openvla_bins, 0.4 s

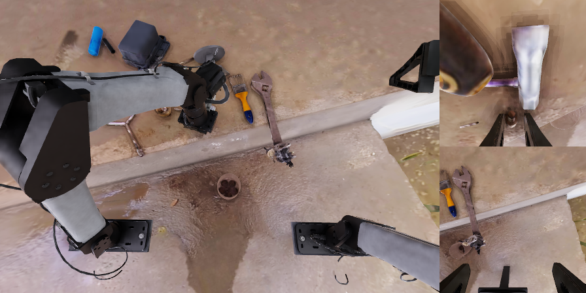R 352 -115 318, 1 -9 100, 100 2 0, 90. L -60 -62 608, 3 26 96, 94 31 -11, 23. Camera 786, -1 -37 -93

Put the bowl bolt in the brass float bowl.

128 128 128 128 128 128 251 125 131 134 125 125 128 51
